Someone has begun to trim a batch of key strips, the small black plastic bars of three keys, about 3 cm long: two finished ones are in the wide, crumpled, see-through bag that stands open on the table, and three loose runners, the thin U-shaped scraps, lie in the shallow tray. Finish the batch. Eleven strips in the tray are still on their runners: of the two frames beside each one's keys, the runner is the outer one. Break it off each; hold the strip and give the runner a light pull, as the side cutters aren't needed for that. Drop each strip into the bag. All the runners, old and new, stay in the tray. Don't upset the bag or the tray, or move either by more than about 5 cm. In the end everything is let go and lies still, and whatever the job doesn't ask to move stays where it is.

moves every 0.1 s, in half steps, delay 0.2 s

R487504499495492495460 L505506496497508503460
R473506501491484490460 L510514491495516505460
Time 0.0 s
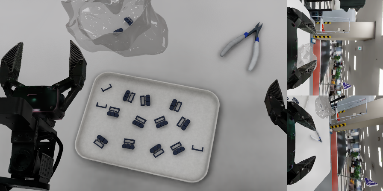C567 R562678337497530595600505502095e558652190 L441658353502497600600497498095e430656202

R458504506489476484460e581494521 L509520487493520506460e425484498
R445508505487472483463e597492533 L512524484491520507460e413480500
R441508504486468479479 L520526482493524510477
R439508505484470482488 L526530480490526509487
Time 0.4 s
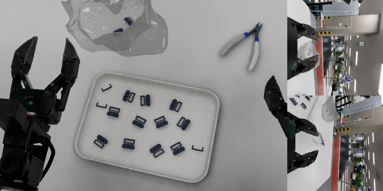C567 R556681337488538592599498514054e566652193 L443661351513501599599500487055e422654201

R440506507487470483500 L517534481490526509495
R440504507487470483500 L515530481492526508500
R441508506486470481500 L514532482490524509500
R440504508486470481500 L516530483490524509500
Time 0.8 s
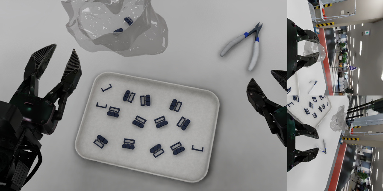C567 R545684337475551582593488536038e579651203 L448667347532508594594505467038e411650202

R441508506486472481500 L516530483492524508500
R441508506486472481500 L516530483492524508500
R441510506484470482500 L518530483490526509500
R444508507486470481500 L518528483490526509500
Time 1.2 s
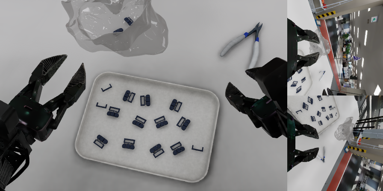C567 R533687337467564569581482556038e585648219 L452673343548517586587507451038e404647204

R446508509486470481500 L516528483492524508500
R443510505486470481500 L518530483491524507500
R446510509486472481500 L518530484491526507500
R446512507486472481500 L518528484492526508500
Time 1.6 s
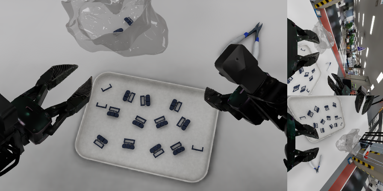C567 R521690337462576553565480574038e587643238 L456679339562525574575508435038e398644208

R446510507486470481500 L518528484492524508500
R443510505486470481500 L518530483490524509500
R446510509486472481500 L518530483490526509500
R448512508486472481500 L517528485492526508500
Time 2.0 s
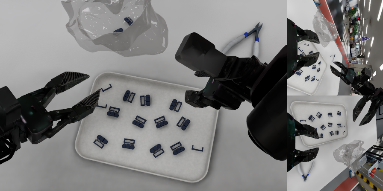C567 R511693337463585538548482586038e585637254 L460684336572532562563508423038e394643214

R448512508486470479500 L517530485492524508500
R450514508486470479500 L518528484492524508500
R472506510494484487500 L510516493495514505500
R480510510495488489500 L509514495497512505500
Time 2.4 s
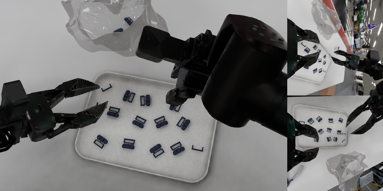C567 R498696337469593518523490597037e574626272 L464692331580541543545505411038e393641222

R474518503490484488500 L511520489493516506500
R470514504492482488500 L510518491495516505500
R487508506498490492500 L505510496497508503500
R491510505498492494500 L505508496497508503500
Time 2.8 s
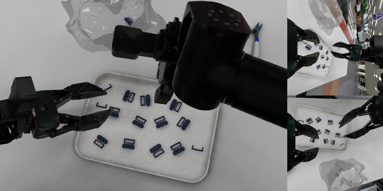C567 R493698338474596510513494599037e565620278 L467695329583545533536503407038e393641227

R492514500494490493500 L509508493497510503500
R490512501494490493500e473480514 L507508496499508502500
R495512505496494495500 L507508494498506501500
R495510505498494494500 L507508494498506501500
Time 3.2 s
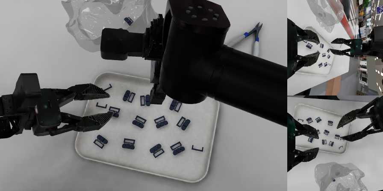C567 R489701338478598503504498600037e558617281 L468697328584548526529501404038e394641231

R494512500496492495500 L507508496499508502500
R492510500496492495500 L505508496499508502500
R499506502 L504502499
hold
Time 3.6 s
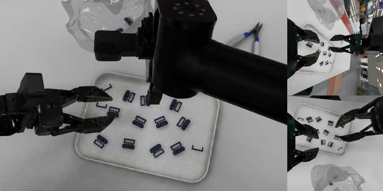C567 R488703338481598500499500600037e554615283 L469699327584550522525500403038e394641232

hold
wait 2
R498506499
R495512497
R497512497
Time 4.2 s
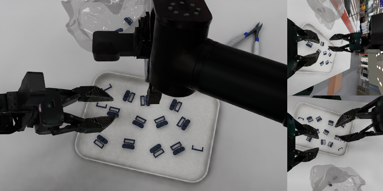C567 R488704339483598499497500600037e552614283 L469699327584550520523500403038e395641233

R497512497
R497514497
R496512495
R497512497
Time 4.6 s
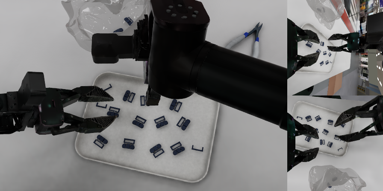C567 R487706338483598499497500600037e551615283 L469699327584550520523500403038e395641233

R495514497
R497512497
R497514497
R497514497
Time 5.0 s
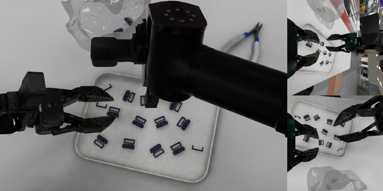C567 R486708338483598499497500600037e550616282 L469699327584550520523500403038e395641233

R498512494
R499512496
R499516498500498500500
R499514498
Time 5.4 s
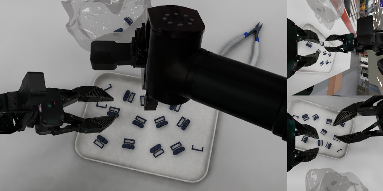C567 R486710337483598499497500600037e549617281 L469699327584550520523500403038e395641233

R499514498
R500514500
R499512498
R499510498
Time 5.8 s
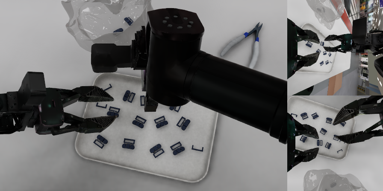C567 R486712337483598499496500600037e548618281 L469699327584550520523500403038e395641233

R499510498
R499510498
R502510499
R500510500
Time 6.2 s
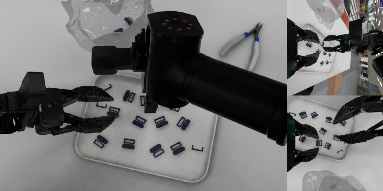C567 R486714337483598499496501600037e547618281 L469699327584550520523500403038e395641233

R501512498
R500500500
R500500500
hold
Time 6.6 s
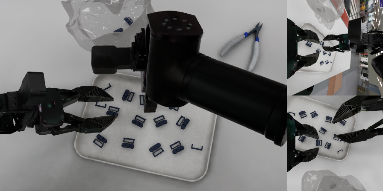C567 R485714338482598499496500600038e547619280 L469699327584550520523500403038e395641233

hold
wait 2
R501502498 L504502501
R503502495 L509504502
R503504495500500500479 L511506503
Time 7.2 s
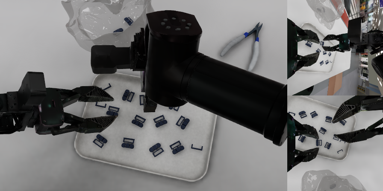C567 R485714338483598499496500600038e546618280 L469699327584550520523500403038e395641233

R501504496500500500479 L509506504
R501504496500500500484 L509506504
R503504497500500500490 L508506506
R503488497500500500490 L510506506
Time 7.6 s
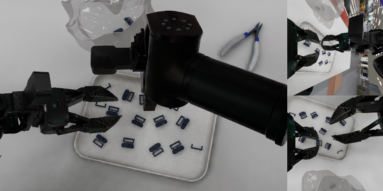C567 R485714337482598499496500600027e547618281 L472700327584550520523500403038e396642234

R503476497500500500490 L512508505
R499468498500494506490 L516508506
R501470496499488511490 L518508505
R508476492499486513490 L516508506
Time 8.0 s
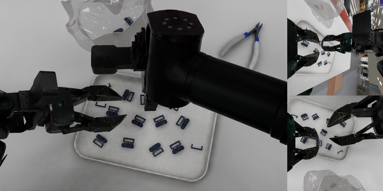C567 R486711336482598499495500600027e550618281 L474701328584550520523500403038e398643235

R506482486499486513490 L514508504
R506486486499488511490 L510508506
R504492491498494507490 L505504503
R504494493500494506490 L503504503
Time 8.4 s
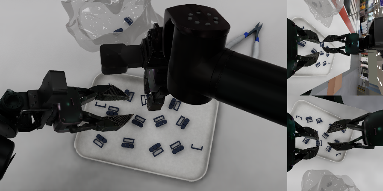C567 R487708335475597496487500599027e558617281 L478702328584550520523500403038e400644236

R503492489500492508490 L505504505
R505492488498492509490 L507504504
R505492488498492509490 L507504504
R504494493500494506490 L505506503
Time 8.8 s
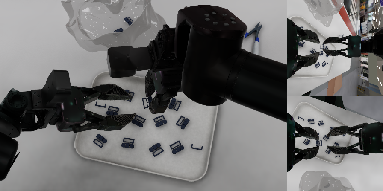C567 R488706332470595494480500598027e564617280 L479703329584550520523500403038e401644237

R503496495 L502504501
R498498499
hold
hold
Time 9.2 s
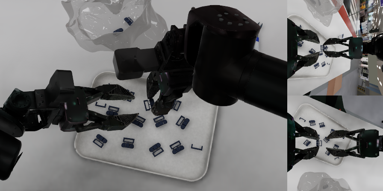C567 R489705331467594492477500597027e567617279 L480703329584550520523500403038e402645237

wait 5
L509506502
L519510503
L524510504
L520508505
L516504504
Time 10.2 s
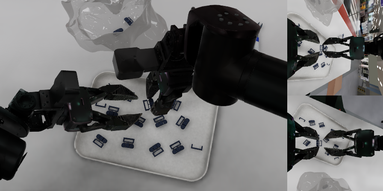C567 R488705331467594492477500597027e567617279 L483705329584550520523500403038e403645238

L511500503
L507500502500500500476
L502500501500500500476
L502498501500500500481
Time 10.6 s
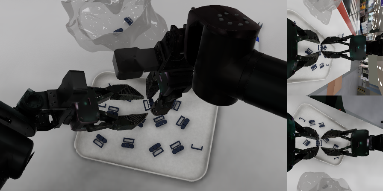C567 R488705331467594492477500597027e567617279 L485706330584550520523500403038e405646239

L502498499500500500490
L498498499500500500490
L493496498500500500490
L484496496
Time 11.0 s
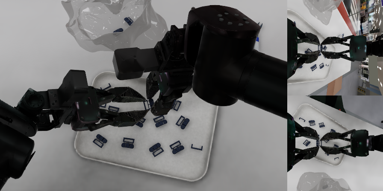C567 R488705331467594492477500597027e567617279 L486706330584550520523500403024e405646239

L478496494
R503484503502506506490 L486500508
R502468506503512512490 L495504520
R496452509502514516490 L508512529
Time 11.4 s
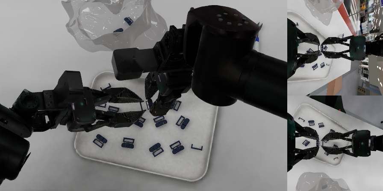C567 R488705331466594492477500597027e568617279 L483706330584550520523500403024e404646239

R491446513502514516490 L509524531
R488440524505516517490 L505528519
R485438527505518519490 L500524508
R485440535505518519490 L501512502500500500514
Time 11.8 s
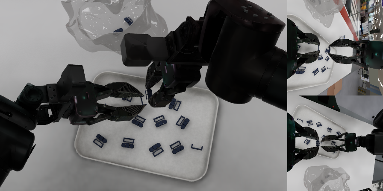C567 R487695334456590499488495599027e574617277 L484709335584550520523500403024e408646243

R482444540503518520490 L500500500500500500514
R479448545503518520490 L500490500497492503511
R479452550505518519490 L498486501494482508505
R477458552503518520490 L500480492493474510500
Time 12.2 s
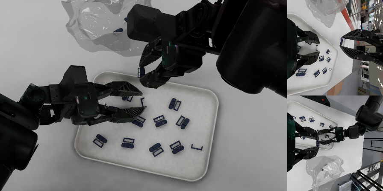C567 R484685341446584508501491600027e577618276 L484712335584551520524500403032e410646244

R477460552503518520490 L500478484491470513500
R476464556503518520490 L502482477491470513500
R472468558503518520490 L502484477491470511500
R473478559503518520490 L501486475491470511500
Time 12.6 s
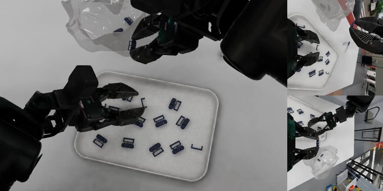C567 R480674353436574520517488598027e574620276 L482710334572561534545497411036e406648236

R471484560503518520490 L501486475491470511500
R474500563503518518490 L502490477491468511500
R474508561503518518490 L502492477491468511500
R487510535501512510490 L504492486495484505500
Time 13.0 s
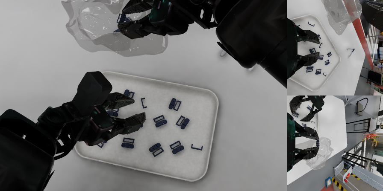C567 R475670365430565530530488595027e569622276 L481709330558569543562496422036e408650229

R491516525501510510490 L503492489495486505500
R487518535504510513490 L495498489492478508500
R488528530501510512490 L507492488493480506500
R494526522500510508490 L500494492495484505500
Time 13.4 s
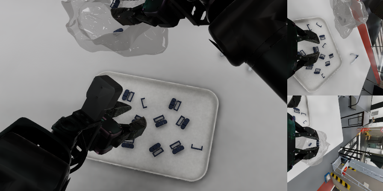C567 R471671376427556540541489590027e561624276 L480709326543577548577497436036e417654226

R496522516500508508490e490496503 L500496492497488503500
R497520511500506506490e495494505 L500498494499490502500
R503520510501504502490 L501498496499492502500
R498512507 L499498496499494502500e507502504
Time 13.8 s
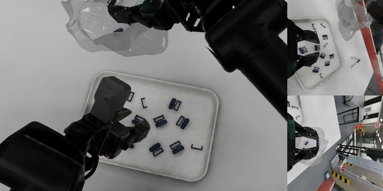C567 R469676380426550545548492587027e557625276 L480708324534580549583499445036e424656225

R495514505501502504490 L499498496499494502500e505500505
R496514507501504504490 L498496499499492502500
R497514505501504504490 L501496498498492501500
R497508503 L500496500
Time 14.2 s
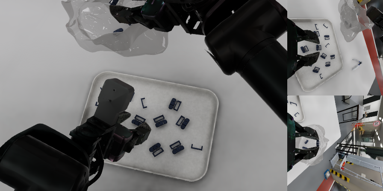C567 R469678382426548548550492586027e555625277 L480709323529582550586500449036e427657224

R498504501e502494506
Re505492505
hold
hold
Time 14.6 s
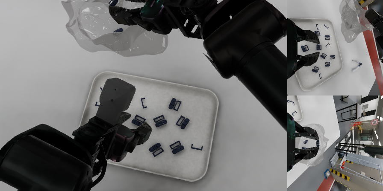C567 R469680383426546549552493585027e554625277 L480708322528582550587500451036e429657224

hold
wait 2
L500506500
L500512500
L499512498
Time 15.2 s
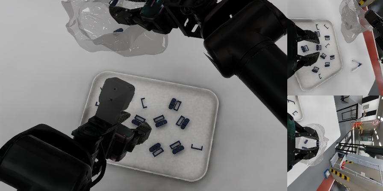C567 R469680383426547549551492585027e554624277 L480708323528582550587500451036e429657224

L499514496
L499516498
L499514496e485498504
L499512498e483496507
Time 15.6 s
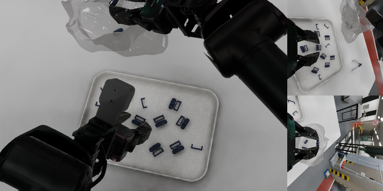C567 R469680383426547549551492585027e554624277 L480710323528582550588500452036e429657224

L497514503
L500510500
L501510498
L501510498
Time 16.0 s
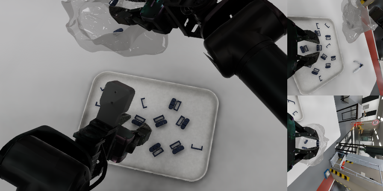C567 R469680383426547549551492585027e554624277 L480712323528582550588500452036e427657224

L501512496
L499510496e481496507
L499510498e480494510
L495510504
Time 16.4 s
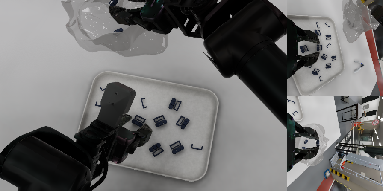C567 R469680383426547549551492585027e554624277 L480713323528582550587499452036e426657224

L502510499
L501510498
L498514494
L500500500500500500500
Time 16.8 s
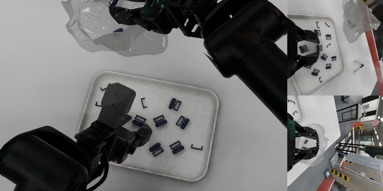C567 R469680383426547549551492585027e554624277 L480714323528581551588500452037e424656224

L500500500
hold
hold
hold
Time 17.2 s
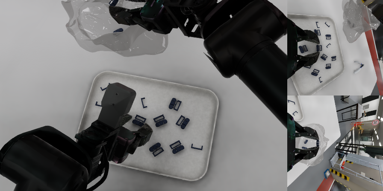C567 R469680383426547549551492585027e554624277 L480714324528581551588500452037e424656224

hold
R500498500500500500514 L501502496498494501500
R500498500500500500511 L502504493499488502500
R501490483498494501508 L502504493498492501479
R503482468498488499500 L502504493498498499479e490498503
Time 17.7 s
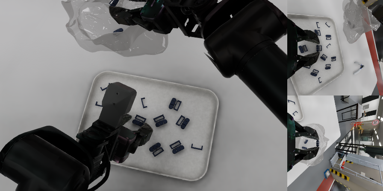C567 R469680383426547549551492585032e555624277 L480714324526582552589500454037e425656224

R510484454499484498500 L496506495498500501484e479496506
R509488443498480501500 L495508497499502502490
R517496433498480499500e561500487 L495494497499502502490
R522498431498480499500e562498485 L496480495499500502490
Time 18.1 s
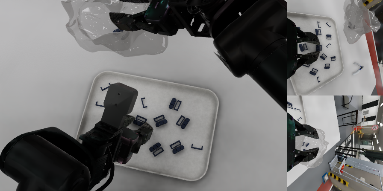C567 R470676376422547541543493590037e562625276 L481714323526582552590500456027e426657224

R516502454499486498500 L498480499
R515508456500486500500 L503484503501510498490e462490519
R518514439498480501500 L501492502502520499490e436480532
R522516459498488499500 L488496510503514503490
